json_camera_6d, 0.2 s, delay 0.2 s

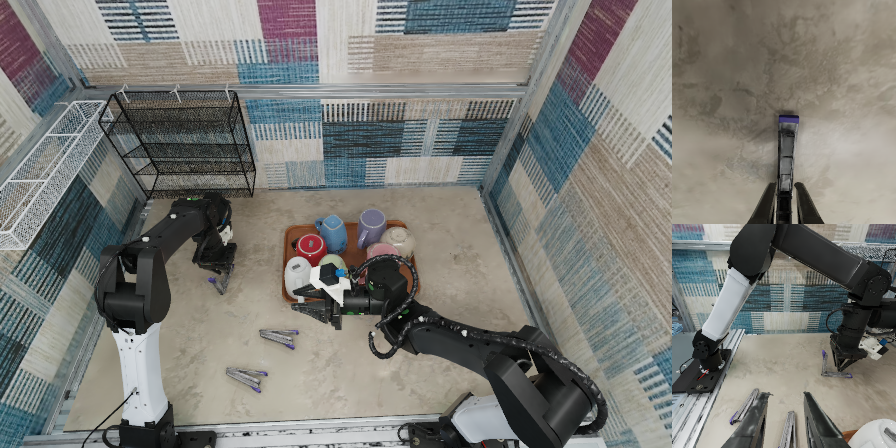R -76 153 724, -100 1 10, 5 -77 64, 28. L -310 130 989, 2 65 76, 100 2 -4, 16. Camera 883, -2 -64 -77
{"right": {"position": [-0.076, 0.153, 0.724], "rotation": [-0.084, -0.639, -0.765, 0.054, -0.769, 0.636], "gripper": 0.028}, "left": {"position": [-0.310, 0.130, 0.989], "rotation": [0.046, -0.756, 0.653, 0.999, 0.024, -0.042], "gripper": 0.016}}

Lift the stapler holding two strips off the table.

{"right": {"position": [-0.076, 0.153, 0.725], "rotation": [-0.084, -0.639, -0.765, 0.054, -0.769, 0.637], "gripper": 0.028}, "left": {"position": [-0.310, 0.125, 0.987], "rotation": [0.045, -0.764, 0.643, 0.999, 0.025, -0.040], "gripper": 0.015}}
